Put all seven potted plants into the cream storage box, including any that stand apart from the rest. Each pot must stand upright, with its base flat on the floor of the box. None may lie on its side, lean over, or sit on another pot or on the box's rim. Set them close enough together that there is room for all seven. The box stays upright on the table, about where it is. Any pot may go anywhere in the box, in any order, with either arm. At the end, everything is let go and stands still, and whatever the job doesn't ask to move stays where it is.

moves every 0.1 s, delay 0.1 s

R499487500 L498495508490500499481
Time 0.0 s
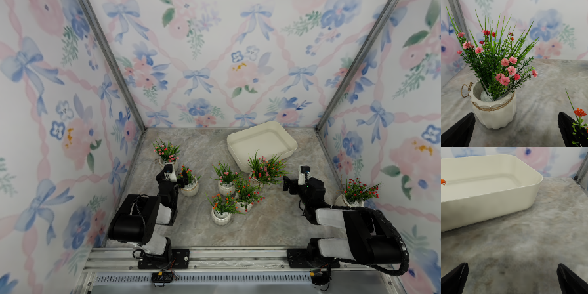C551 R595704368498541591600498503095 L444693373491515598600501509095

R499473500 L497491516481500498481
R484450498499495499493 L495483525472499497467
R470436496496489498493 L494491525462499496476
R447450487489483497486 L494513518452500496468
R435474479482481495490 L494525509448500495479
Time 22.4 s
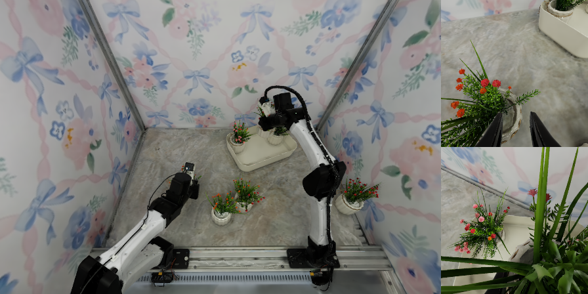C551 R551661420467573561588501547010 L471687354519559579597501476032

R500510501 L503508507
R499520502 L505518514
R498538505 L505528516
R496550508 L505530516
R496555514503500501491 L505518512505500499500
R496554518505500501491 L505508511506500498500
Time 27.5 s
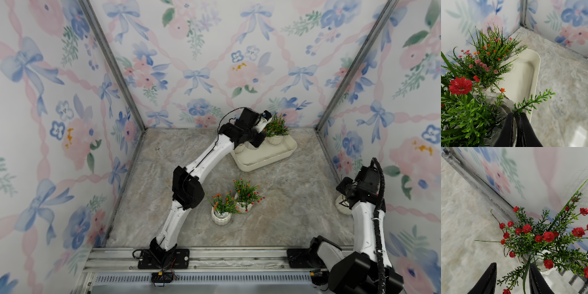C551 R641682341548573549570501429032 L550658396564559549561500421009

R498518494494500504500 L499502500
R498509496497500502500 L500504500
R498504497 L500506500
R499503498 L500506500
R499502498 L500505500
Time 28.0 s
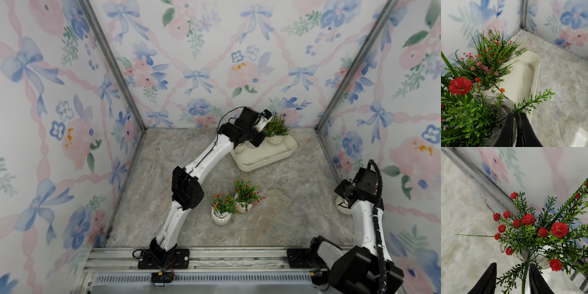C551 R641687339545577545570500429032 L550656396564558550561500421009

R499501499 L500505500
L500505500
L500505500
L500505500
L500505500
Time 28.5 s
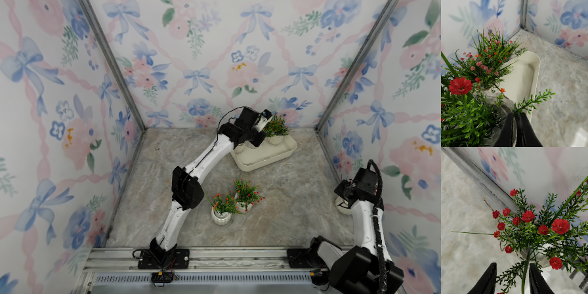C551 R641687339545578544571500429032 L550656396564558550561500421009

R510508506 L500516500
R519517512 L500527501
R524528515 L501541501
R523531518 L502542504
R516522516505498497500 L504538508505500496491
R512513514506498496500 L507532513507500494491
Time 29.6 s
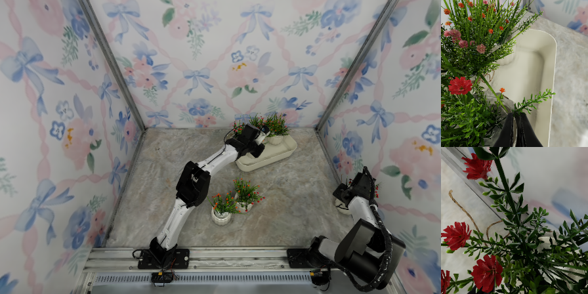C551 R647702342544579543570500429032 L556686404564559549561500421009

R503497505 L504540526
R503497504502500499478 L500539511497502502491
R502497503501500499478 L500534506498502502491
R501497502501500499479 L498533502497502502491
R500497501500500500489 L497536500495502503491
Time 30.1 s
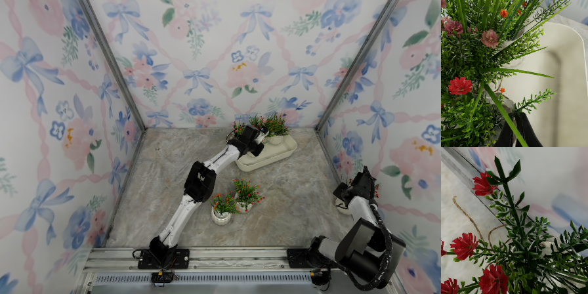C551 R648701343545578544571500429009 L557696412563559550562499422009

R503482504502500498492 L495541498494502505491
R507467507504500495492 L495543497493501505491
R504443511505499494492 L495538498494501505491
R502420516507498493492 L494536499494501504491
R485410528508489493492 L494535499494501504514
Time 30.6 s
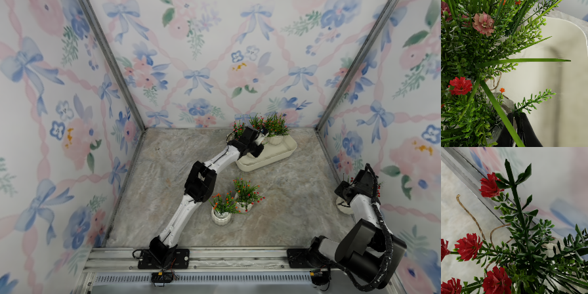C551 R648696345544578544571500429009 L557698412563560549562499422009

R466413536506481494492 L495533499495501504513
R449428540502474497492 L495519499495501504511
R443438539499472499492 L494505498494501504500
R439453543497471499492 L485482487493501505500
R436464545497471499492 L477465475492501506500
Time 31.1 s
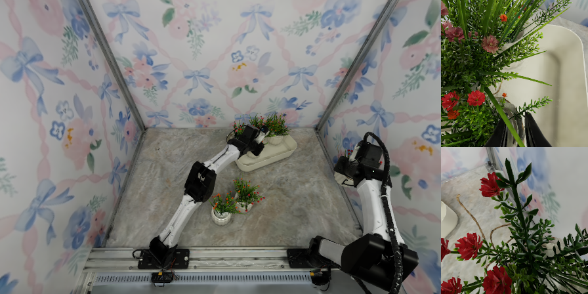C551 R633665362533572561588501452009 L558693412564558550562500422021

R432479548497471499492 L460469452491501508500
R432486550498471500492 L448466438492501508500
R432489553500471499492 L440480428493501507505
R432489555501471499492 L442492430496501505505
R432487556503470499492 L443509430496501505505
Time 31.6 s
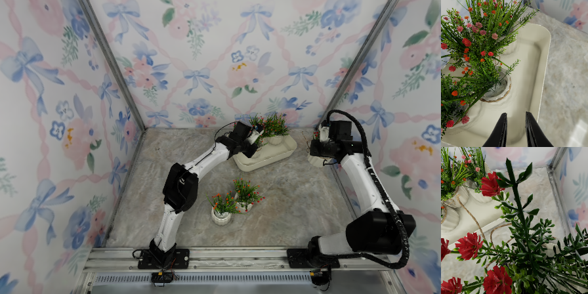C551 R602664385504578562600500494009 L539675388561564547562498421025

R432485557504470500492 L445517431496501506500
R432486556504470500492 L446516432497501506500
R431487554503470500492 L446512431498501505500
R440489543502473500492 L446510429498501505500
R450491532501476500492 L446512428497501506500
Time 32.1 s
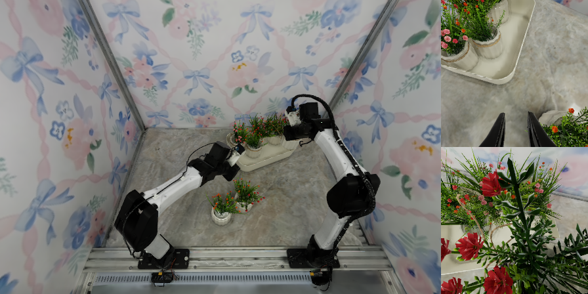C551 R578665408482578559596501528009 L518675361560566546562499421027

R471490513501484500492 L445523428495501507506
R486488502501491500492 L444536427492501509506
R494486496502495500492 L452551440490501510500
R496483498503497501492 L463557452489501511500
R495482500505497501492 L477549472490501510500
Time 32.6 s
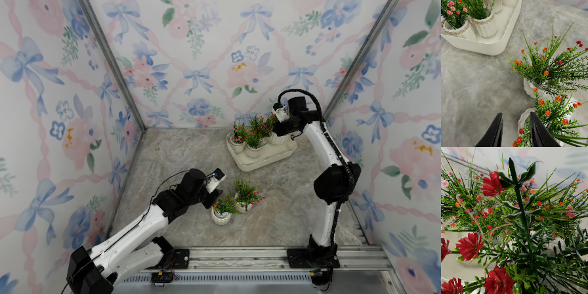C551 R569667413474581553591501542009 L498678334561563548561501421032

R495482501505497501492 L487538483490500510500
R496484501505498501492 L492524492492500508500
R497486501504499501492 L494521493493500507500
R497490500503499501492 L494521494493500507500
R498491500 L494521494492500507500
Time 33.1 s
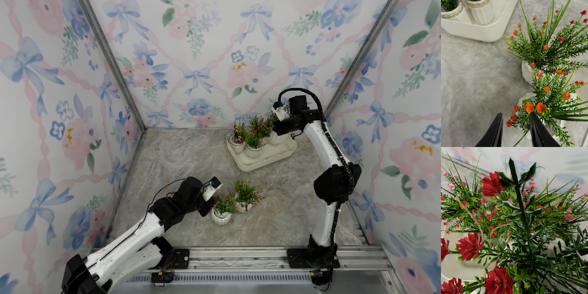C551 R568665413473579554590501543009 L496682331559566547561501421032

R499492500 L494520494493500506500
R500492500 L495515494495500505500
R500493500 L496508497497500503500
R500493500 L498503499
R500493500
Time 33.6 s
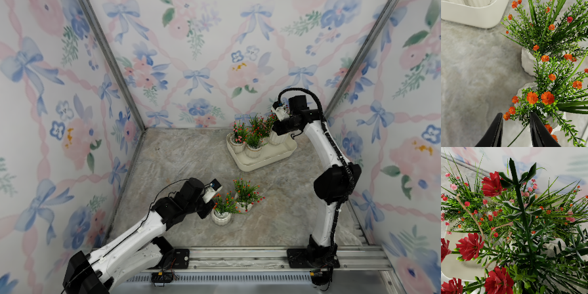C551 R568664413472579555590501544009 L494687329555572542561500421032

R500493500
R500495500 L501497501
L501497501
L501497501
L501497501
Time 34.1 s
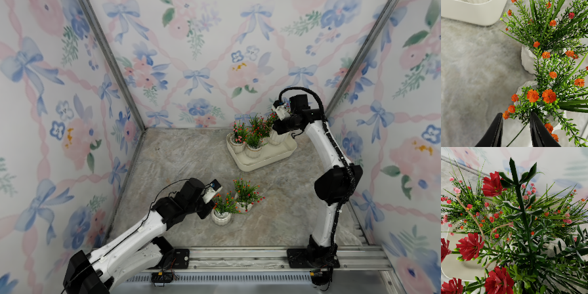C551 R568662413472578556590501544009 L494688329555573542561500421032

L501498501
L501498501
L502497501
L502498500
L502497500
L501497501
L501497501
L501497501
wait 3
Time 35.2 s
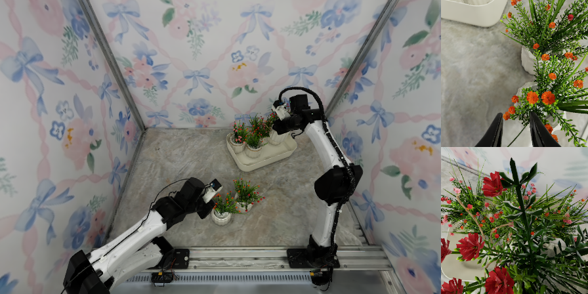C551 R568662413472578556590501544009 L495687329555572542561500421032

hold
R501512501 L507509504
R501522501 L514518507
R501541500 L516529508
R502552500 L513537506
R501556502 L506532504
R500553505503500500492 L503524504502498498500
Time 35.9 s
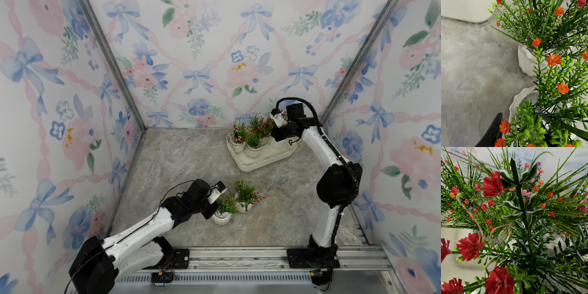C551 R568680411473581552590502544009 L499697331555574539559499419032

R495543502505500501492 L501512504503498498500
R490535498506500501492 L500508503502498498500
R486526494506500501492 L499506502
R485520492506501501492 L498507500
R492514496505502500492 L497509499
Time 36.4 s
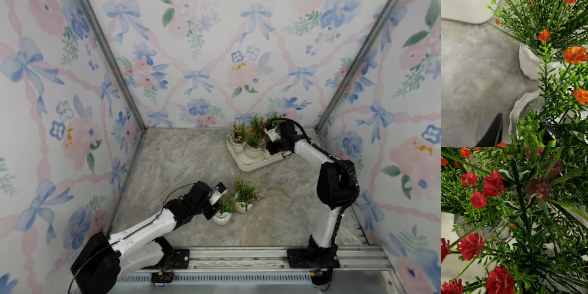C551 R565697408471580552589502546009 L500698332557571542559500419032

R499513500504503500492 L496510498
R505513500501503499492 L496508498499498502477
R507516496498503499492 L498504499499499501477
R507519492495503498492 L499500500500500501478
R507522490494503498492 L500499499500500500490
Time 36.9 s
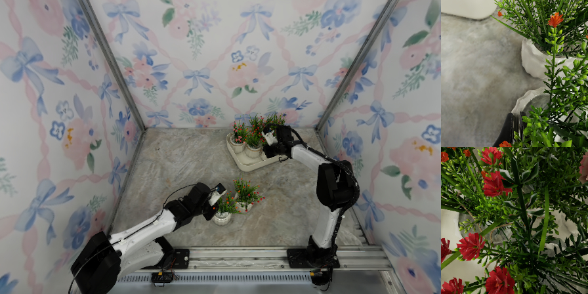C551 R562700408470578555589501546009 L499700332555572543561500421009

R507520491494502498492 L504483502501500498492
R507519491494502498492 L508466505503501495492
R506518491494502498514 L509439505504501494492
R506517491494502498514 L510414506506501492492
R506503491494502498511 L509393505506500491492
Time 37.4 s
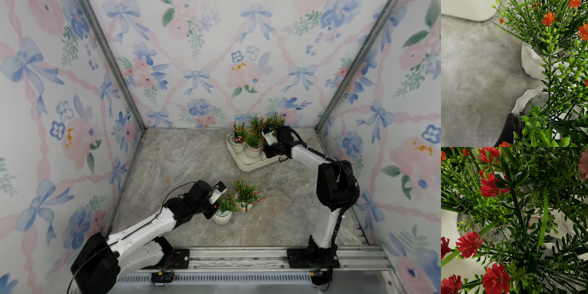C551 R562700408471578556589501545016 L500693333555572542561500421008

R506490489494502498500 L504390500504500493492
R501467477494499498500 L506407511502498496492
R496450463494497499500 L511426524500495498492
R497454437493494499500 L521463548498493501492
R501467419492491498500 L527484565498492501492
